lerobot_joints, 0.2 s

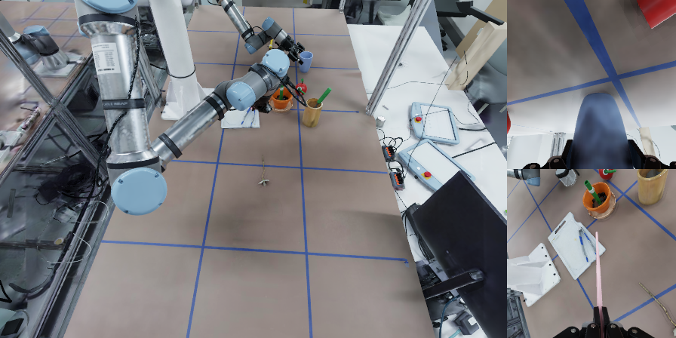R joints 59 -84 124 -92 153 -3, 370 -337 302, -23 39 -89, 73 -53 -42, 7. L joints -39 -110 -64 -181 -77 138, 645 353 73, 77 -38 -51, 44 90 0, 75. Camera 410 -1123 1006, -3 57 -82, 100 5 0
{"right_j1.pos": 59.0, "right_j2.pos": -83.9, "right_j3.pos": 124.1, "right_j4.pos": -91.8, "right_j5.pos": 152.7, "right_j6.pos": -3.4, "right_grip.pos": 8, "left_j1.pos": -38.8, "left_j2.pos": -109.5, "left_j3.pos": -64.1, "left_j4.pos": -181.2, "left_j5.pos": -76.5, "left_j6.pos": 138.5, "left_grip.pos": 85}

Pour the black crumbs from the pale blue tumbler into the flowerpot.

{"right_j1.pos": 59.0, "right_j2.pos": -83.9, "right_j3.pos": 124.1, "right_j4.pos": -91.8, "right_j5.pos": 152.7, "right_j6.pos": -3.4, "right_grip.pos": 0, "left_j1.pos": -38.8, "left_j2.pos": -109.5, "left_j3.pos": -64.1, "left_j4.pos": -181.2, "left_j5.pos": -76.6, "left_j6.pos": 138.5, "left_grip.pos": 100}
